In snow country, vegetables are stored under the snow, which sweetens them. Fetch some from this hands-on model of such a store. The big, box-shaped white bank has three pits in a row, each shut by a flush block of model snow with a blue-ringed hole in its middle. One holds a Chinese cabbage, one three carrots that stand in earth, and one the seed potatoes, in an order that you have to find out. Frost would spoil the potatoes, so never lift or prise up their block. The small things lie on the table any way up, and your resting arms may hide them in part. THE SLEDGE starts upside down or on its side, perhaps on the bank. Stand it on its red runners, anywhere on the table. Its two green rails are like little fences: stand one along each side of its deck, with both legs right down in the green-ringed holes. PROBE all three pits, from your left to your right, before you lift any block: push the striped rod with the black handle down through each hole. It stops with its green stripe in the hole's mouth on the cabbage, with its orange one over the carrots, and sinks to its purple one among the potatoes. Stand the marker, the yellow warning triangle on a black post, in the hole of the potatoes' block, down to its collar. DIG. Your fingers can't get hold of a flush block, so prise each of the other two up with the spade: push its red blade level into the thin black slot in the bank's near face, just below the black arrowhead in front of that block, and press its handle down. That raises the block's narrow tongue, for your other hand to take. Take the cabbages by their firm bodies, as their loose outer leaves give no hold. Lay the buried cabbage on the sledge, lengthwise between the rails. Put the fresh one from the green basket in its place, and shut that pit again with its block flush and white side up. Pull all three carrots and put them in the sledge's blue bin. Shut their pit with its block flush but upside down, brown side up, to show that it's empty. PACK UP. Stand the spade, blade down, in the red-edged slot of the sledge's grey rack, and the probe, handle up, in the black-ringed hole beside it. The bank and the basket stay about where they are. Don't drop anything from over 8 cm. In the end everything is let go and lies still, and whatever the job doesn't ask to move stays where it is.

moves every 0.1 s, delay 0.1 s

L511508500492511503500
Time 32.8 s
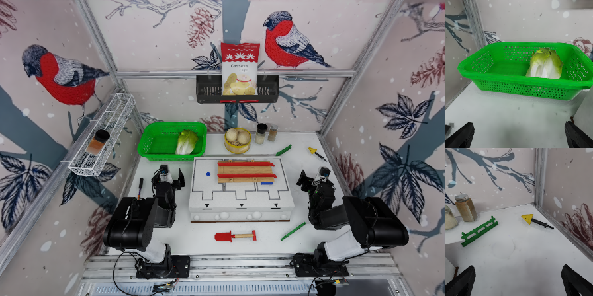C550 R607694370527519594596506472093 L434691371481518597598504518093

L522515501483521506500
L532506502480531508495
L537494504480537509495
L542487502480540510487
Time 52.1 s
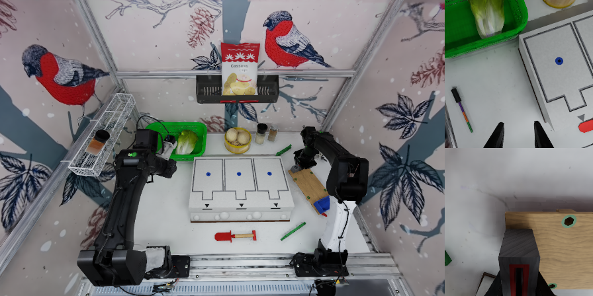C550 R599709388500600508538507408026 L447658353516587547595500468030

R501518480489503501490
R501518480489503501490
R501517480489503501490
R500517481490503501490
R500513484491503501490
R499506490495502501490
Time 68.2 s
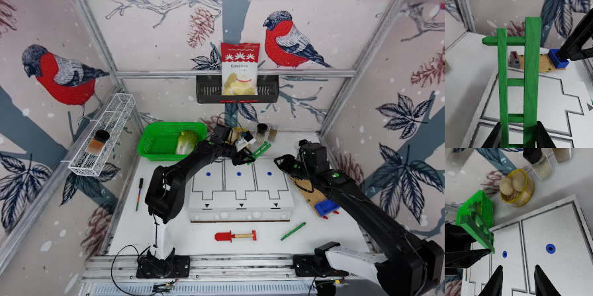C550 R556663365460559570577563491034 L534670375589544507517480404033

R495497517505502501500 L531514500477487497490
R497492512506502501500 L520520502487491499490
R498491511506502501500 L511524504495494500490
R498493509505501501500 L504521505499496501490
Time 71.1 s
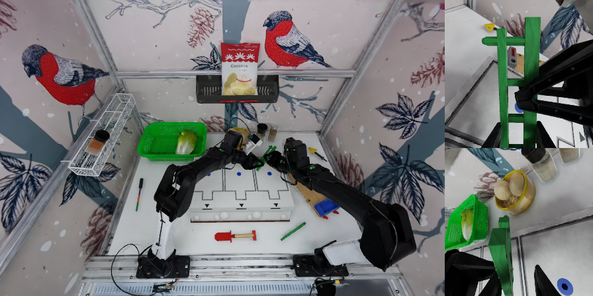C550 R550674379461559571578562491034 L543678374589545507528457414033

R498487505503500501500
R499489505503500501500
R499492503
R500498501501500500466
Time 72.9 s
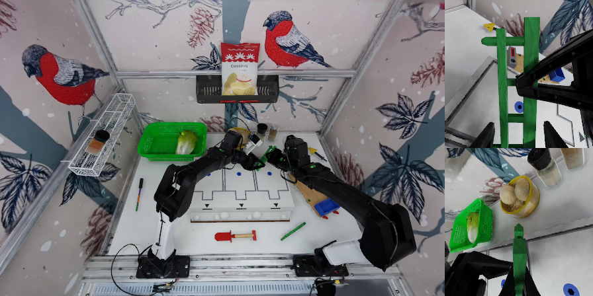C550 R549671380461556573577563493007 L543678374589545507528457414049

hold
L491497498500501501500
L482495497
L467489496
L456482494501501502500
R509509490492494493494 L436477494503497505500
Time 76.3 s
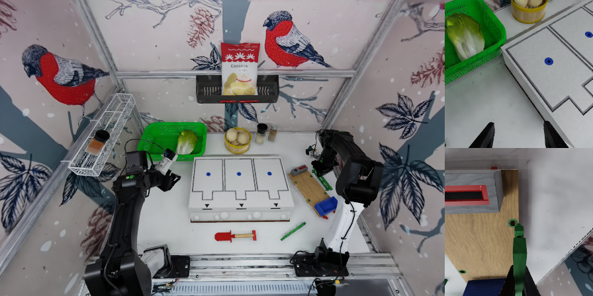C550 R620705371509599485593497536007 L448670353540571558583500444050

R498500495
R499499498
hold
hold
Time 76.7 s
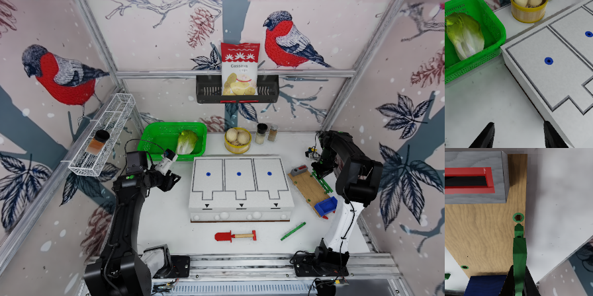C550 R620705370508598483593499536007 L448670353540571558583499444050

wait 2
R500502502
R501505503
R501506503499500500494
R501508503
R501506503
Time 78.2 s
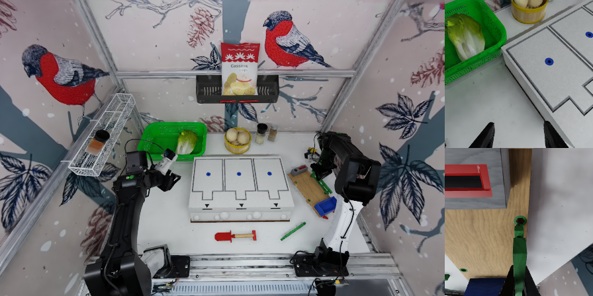C550 R620707370508598480593500537007 L448670353539571559583500444050

R501499503
R501499502
hold
hold
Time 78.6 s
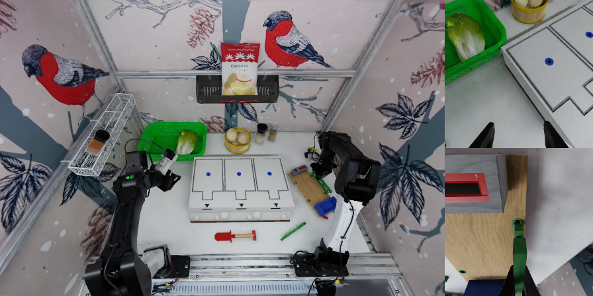C550 R620707370508598481593499537007 L448670353539571559583500444050

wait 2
R500501500
R500503501
R501505501499500500494
R501506501
R500508501
R500509500499499500494
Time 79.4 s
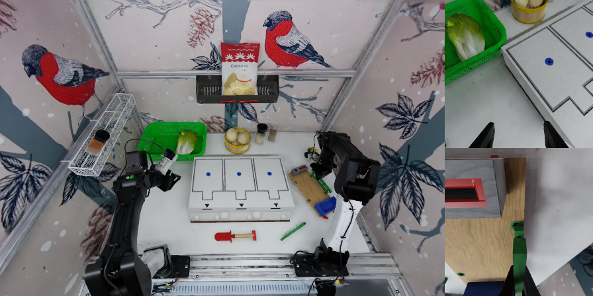C550 R620708371508598481593499537007 L448670353539571559583500444050

R500511500
R499514499498498500494
R499514499
R499513499
R499513498
R498513498
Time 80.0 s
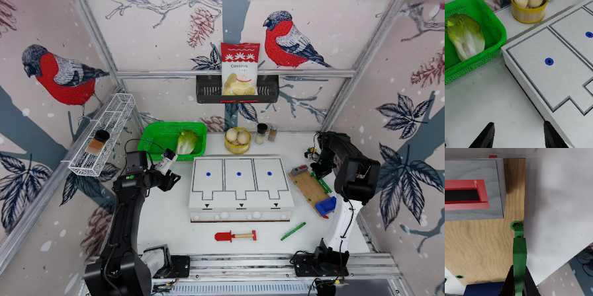C550 R620708371509598481593499537007 L448670353539571559583500444050

R498513498
R498513498
R498511498
R496508497498499502494
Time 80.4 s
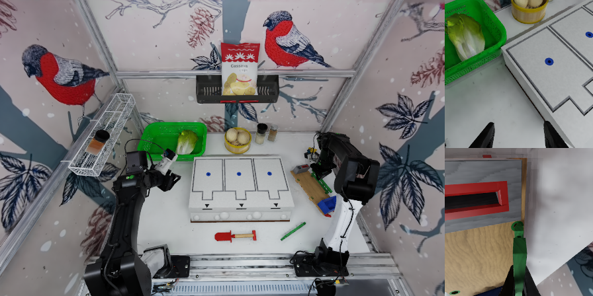C550 R621710371510598481593497537007 L448670353539571559583500444050

R498501499
R500500500500500500494
hold
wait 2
R500500500500500500528
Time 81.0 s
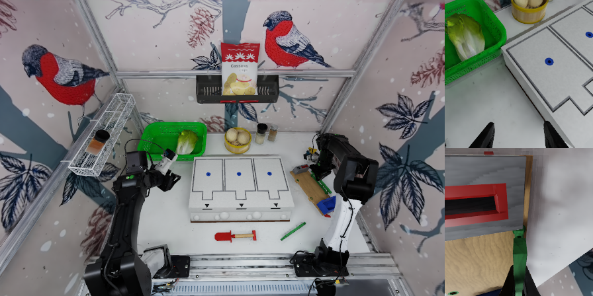C550 R621711371510597480593498538007 L448670353539571559583500444050

R500500500500500500528
R500499500500500500521
R500495499
R501494499
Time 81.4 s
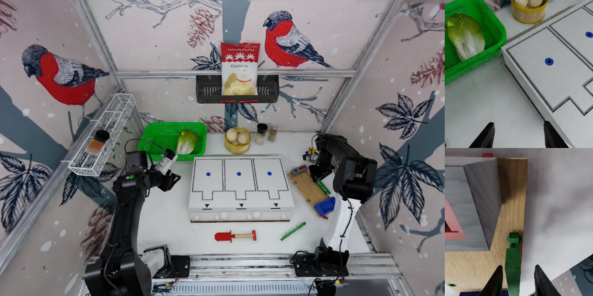C550 R621712371510597480592498539034 L448670353539571559583500444050

R501494499
R501494499
R501494499
R501494499
R501494499
R501494499
R501495500
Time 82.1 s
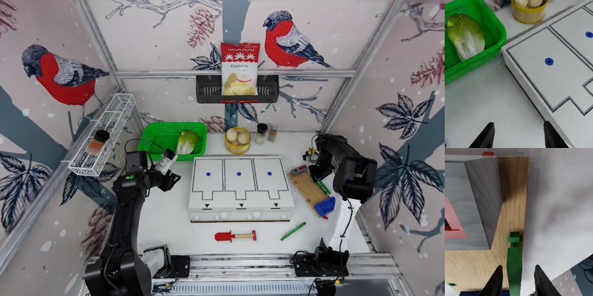C550 R620712371510597479592498539034 L448670353540571559583500444050

R501495501
R501495501
R501496501
R501498501
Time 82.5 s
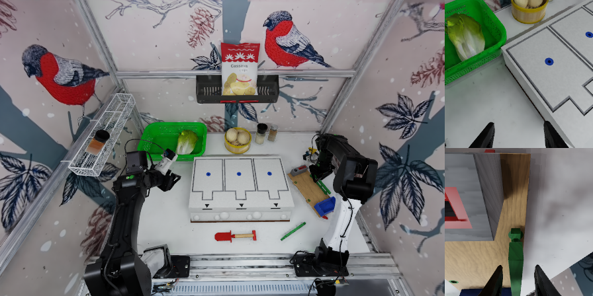C550 R620711371510597480592498539034 L448670353540571559583500444050

hold
hold
hold
R498492498498500500500 L509502498498500500500
R495483496496501501500 L517505495496499500500
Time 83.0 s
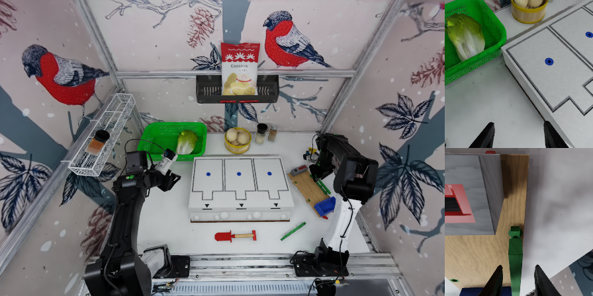C550 R620711371510597480592498539034 L448670353540571559583500444050

R492471502498501502500 L535508489495501500500
R489465506500501502500 L547510485495502501500
R476458505510501506500 L556510482496502502500
R463455502519501509500 L558510482497502502500
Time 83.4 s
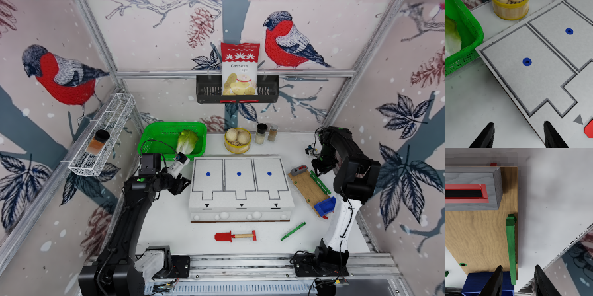C550 R620701374510598483593497538034 L462673348545573551578496438050

R455450489528501514500 L559510481498501501496
R455446486536501518500 L558510482499500500500
R459453483538501519500 L558508481501499499495
R462460485537501519500 L559507482503499499500
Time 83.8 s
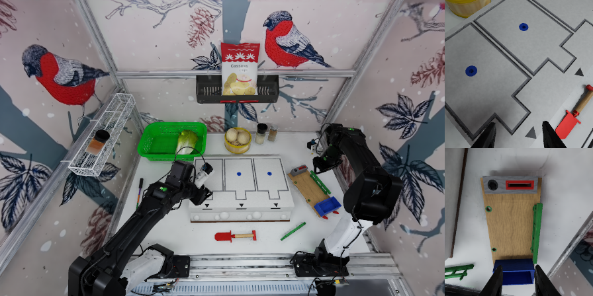C550 R608683365499600509593498537034 L485678338550576541569494428046

R468472489531501516500 L560508482503499498500
R474478493526501514500 L562510482503498498500
R482485499519501510500 L562511481504498497495
R488491500514501508500 L563509480505498496495
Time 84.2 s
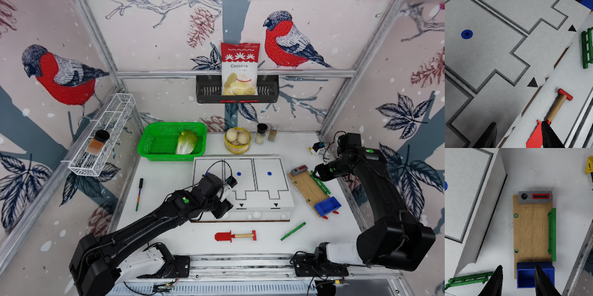C550 R599672355486592537593499536034 L506682326554576534560493420044

R493497506509500505500 L563510480506497495495
R496502509506500504500 L565510480507497495500
R497503512504500503500 L567509480508497494500
R498504511503500503500 L570506481508498492500
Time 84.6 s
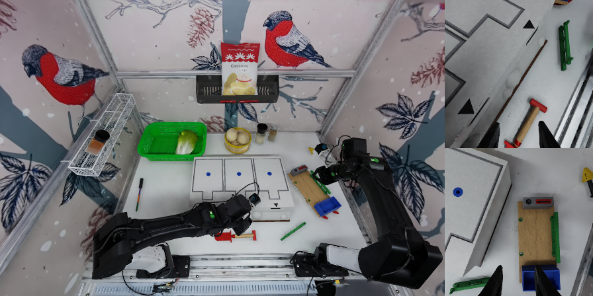C550 R597670353483588544593500536034 L526691313556577531554495416039

R498503511503500502500 L572504483509498490500
R498503511503500502500 L573506484509498490500
R499503509 L569511488508498491500
R500503507 L564514491507498492500
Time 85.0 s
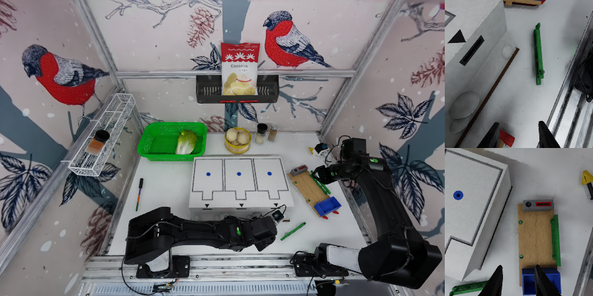C550 R597670355482587546593500536034 L549701303559575530548498412039

R500503505 L552515503506497493500
R500503502 L543514511505496495500
L531511516505495496500
L524509517504495497500
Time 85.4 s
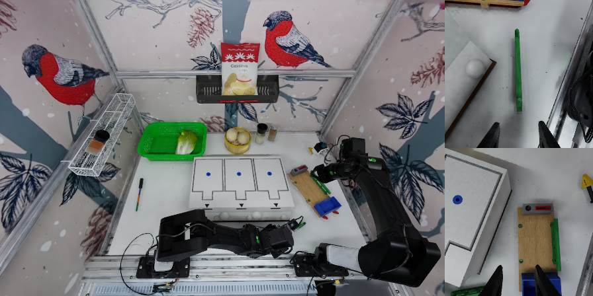C550 R597671356481586547593501536034 L560708301560574531547498412039

L515503513504496497500
L510498512504496497500
L508495511504496497500
L507495511504496497500
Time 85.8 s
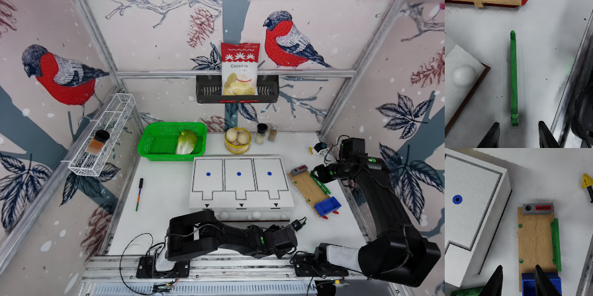C550 R597671356481586547593501536034 L564711302561573531547498412039

L506495511504496498500
L506496511504496498500
L504497510503497499500
L502498507502497499500
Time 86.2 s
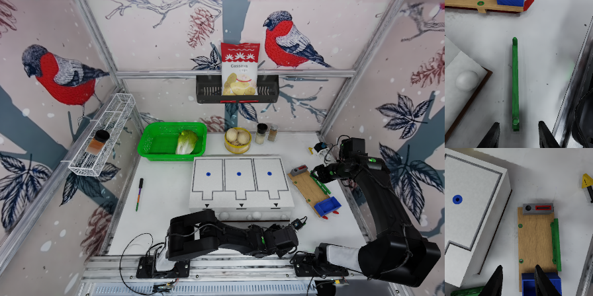C550 R597671356481586547593501536034 L565710304562571534548499412039

L501500504
hold
hold
hold
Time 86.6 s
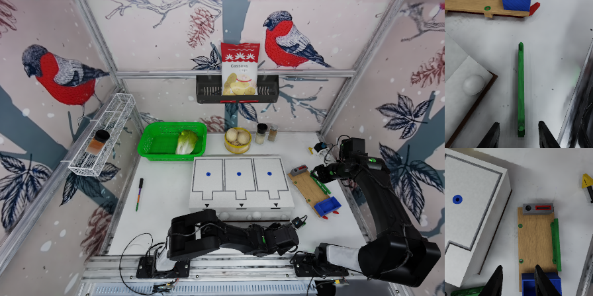C550 R597671356481586547593501536034 L565710305561571536550501413039

hold
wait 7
L506505501
L512510503
L515514504
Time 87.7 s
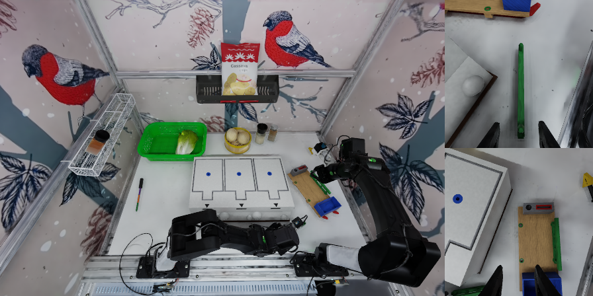C550 R597671356481587546593501536034 L566710305561570536550500413039

L512516506
L508513506
L507509507
L505504505
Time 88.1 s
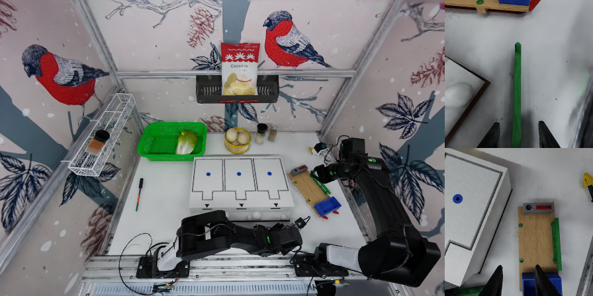C550 R597671356481587546593501536034 L570716306560571536551501414039

L503502503
hold
hold
hold
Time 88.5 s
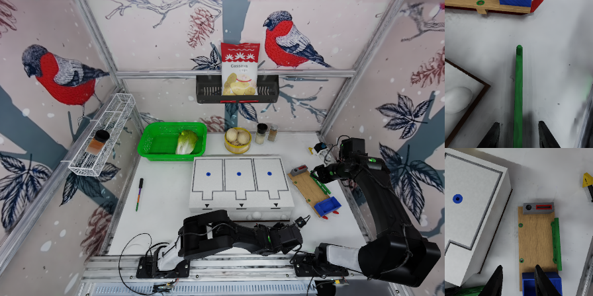C550 R597671356481587546593501536034 L571716307561570536551500414039

hold
hold
hold
hold
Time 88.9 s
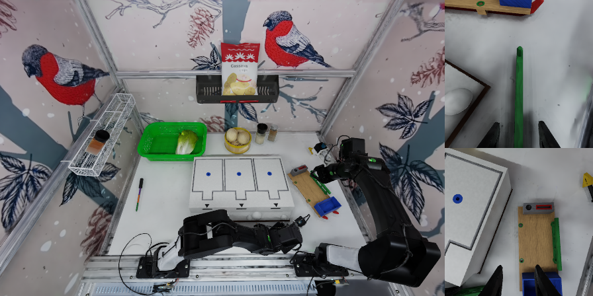C550 R597671356481587546593501536034 L571716307562570536551499414039

hold
hold
hold
hold
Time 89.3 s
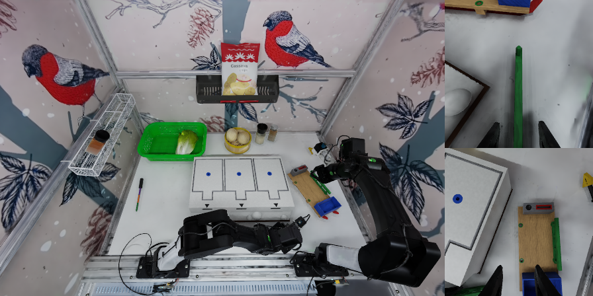C550 R597671356481587546593501536034 L571716307562570535550500413039

L499501500500500501461
L499501500500500501461
L499501500500500501483
L499501500500500501494
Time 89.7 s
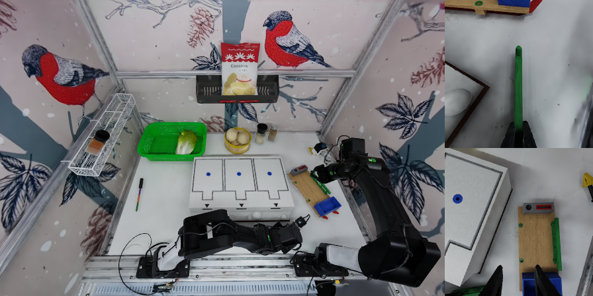C550 R597671356481587546593501536034 L571716307562570535550500413007

L499501500500500501494
L500501500500500501494
R488498496494501510500 L497496499
R477497492489502520500 L495492499500500503493
R465492492483503531500 L496478499498499502493
R458487494481504538500 L497464499497498500493
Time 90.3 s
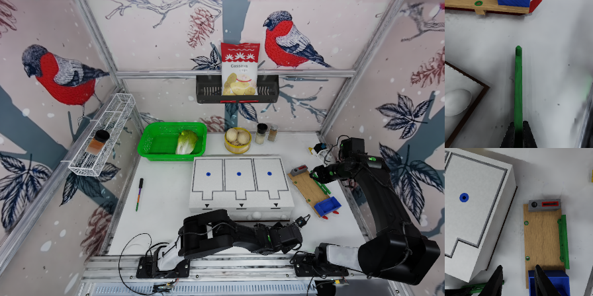C550 R594671354475588541593511535034 L571716307561571535550500413007

R455483496479505541500 L499444503492493488493
R455481496478505542500 L503424508487488476493
R456479498478505542500 L504416516482483465493
R458477499478505542500 L500420520479480461493
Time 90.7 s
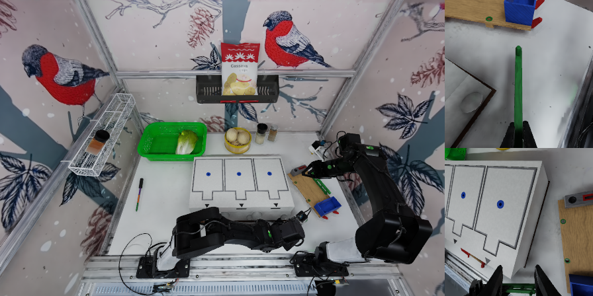C550 R584669354447581526585547525034 L571705309564568534554491417007

R461475499478505543500 L495436522477479460493
R464473500479505543500 L492445523476479460493
R476475505481507542500 L488451524475479460493
R487476510483510541500 L485451526476479459493
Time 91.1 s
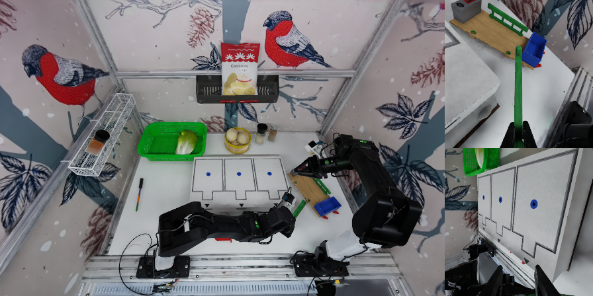C550 R573665354420558514559581505034 L568691318576552539564453438007

R490484514488511533500 L482451528476479458493
R486491514492510526500 L480452529476479457493
R479497507494505516500 L479452529477479456493
R475498503497501510500 L479452529478480456493
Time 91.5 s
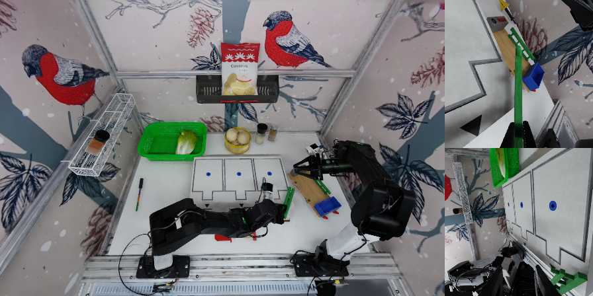C550 R572665357410540517539591490034 L562687327579539547558427463007

R481492502501499506500 L479448530479481455493
R488490502502500505500 L479444532481481453493
R494490503502500505500 L480439532483482452493
R495492501501500505500 L482436531485483451493
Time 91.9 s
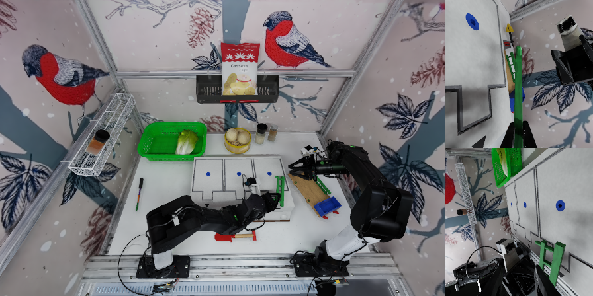C550 R568666357409538517537592489034 L555679338579519559529404493007

R495492500501500505500 L484438530487485450493
R495492499500500505500 L486444529488486450493
R495493499500499504500 L492461527489489455493
R496494499 L497472525491491459493
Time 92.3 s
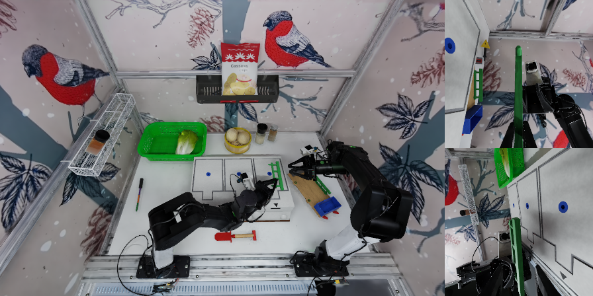C550 R567665358408535517534593489034 L553668348572497570489401507007

R498496499 L499488516495494472493
R499497499 L499501508498497484493
L497497502500499490493
L497490500501499492493
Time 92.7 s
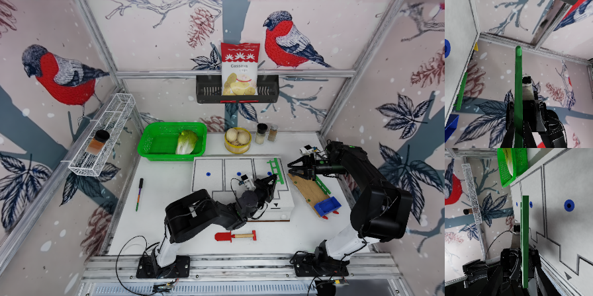C550 R567664357407534516532594488034 L554672352567490573474404511007

L496485500501499492493
L496486500501499493493
L497488500500500494493
L497489499500500495493
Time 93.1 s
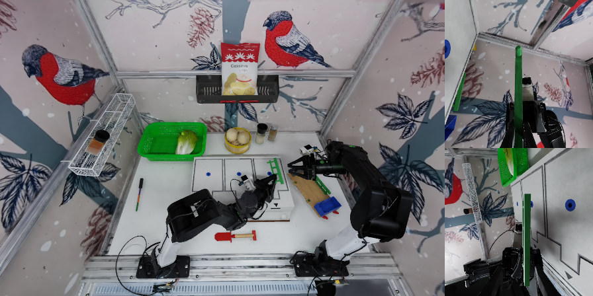C550 R567664357407534516532594489034 L554670352567488574471405510007

L498490499500500495493
L498492499501500496493
L498493499
L499495499
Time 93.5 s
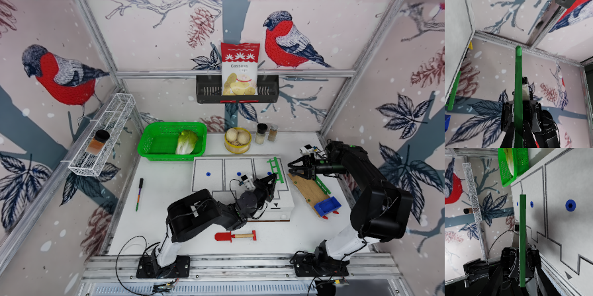C550 R567664357407534516532594489034 L554669352566485574468406510007

L499498500
hold
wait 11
R493505506501500499500
R486508511
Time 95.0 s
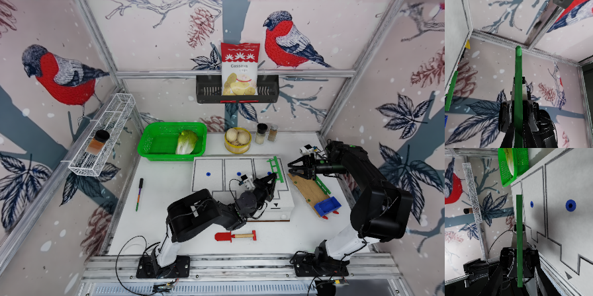C550 R566664357407534516532594489034 L553668352566484574467406510007

R480510511501499499500
R479512508
R482510506
R485507504
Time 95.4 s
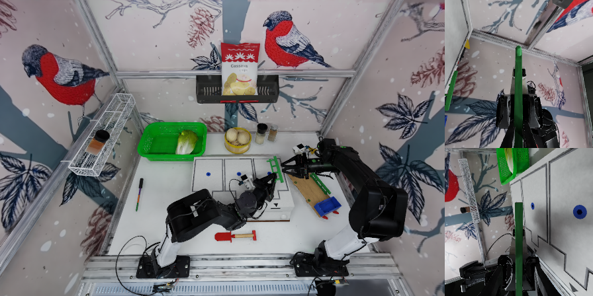C550 R560667359407534513533594489034 L553668352566484574467406510007

R488504503502501500500
R489504500501500500500
R493504500
R497504499
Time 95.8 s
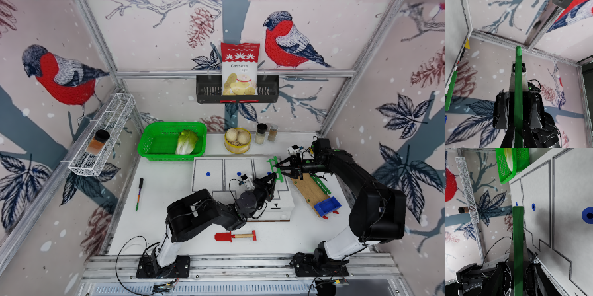C550 R555668359407534512533594489034 L553668352566484574466406510007

hold
hold
R501502499
R501502498
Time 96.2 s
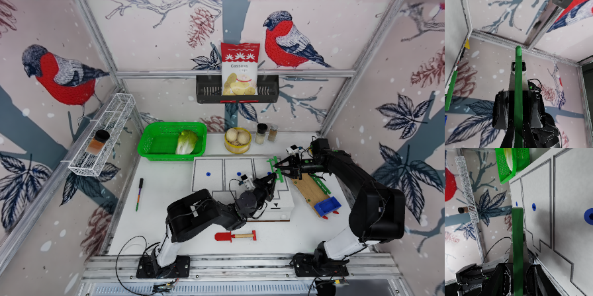C550 R555668360407534512533594489034 L553668352566484574466406510007

hold
hold
R500499500501501500466
R500500501501501500466
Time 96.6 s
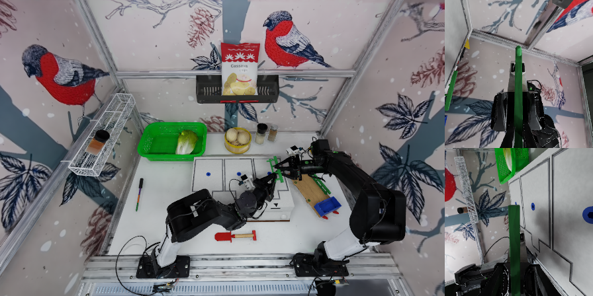C550 R555669359407534513533594490024 L553668352566484574466406510007

R500500500500500500487
R501501501500500499494
R500500501500500499494
R500500501500500499494
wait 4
L500499500500499500528
L501499500500499500528
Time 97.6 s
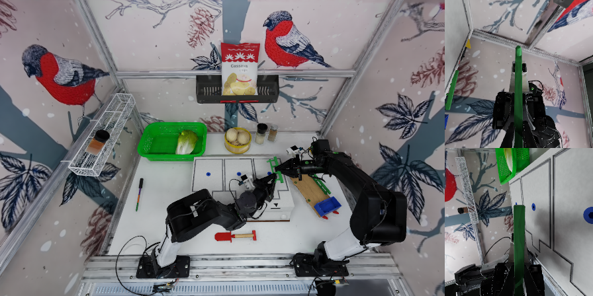C550 R555669359407534513533594490007 L553668352566485574467406510010

L501499500500500500522
L502499499
L502499499
L502499499
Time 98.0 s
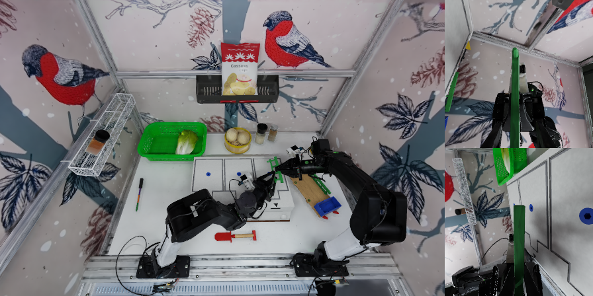C550 R555669359408536514535593490007 L553668352565485574467406510034

L496499492
L489499485501500499500
L479510475500501505500
L472522466499502511500
R509508496503498492494 L458532468497505525500
R520518494506497481494 L447536476496507537500
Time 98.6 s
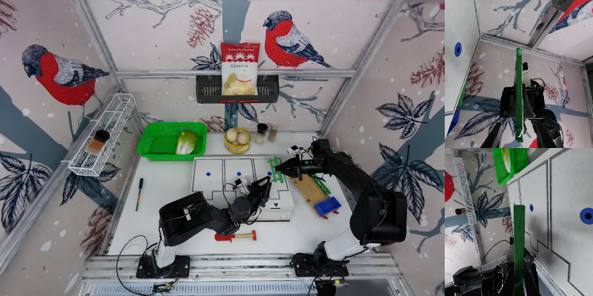C550 R555669359408536514535593490007 L546671345567490574474404511034

R535526493510495468494 L441532488495508542500
R546533492512493459494 L442532496495509544500
R554534493512492455494 L446541498493510547500
R558534493512490453494 L447551495491511549500
